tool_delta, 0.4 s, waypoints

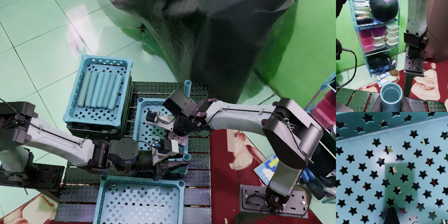R 8 902 398, -41 91 10, 27 2 96, 0. L 51 782 271, 97 20 10, 10 1 -100, 21. Camera 950, 0 88 48, 100 -1 0

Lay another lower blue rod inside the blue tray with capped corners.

R472494507502494501500 L553490387503468500479
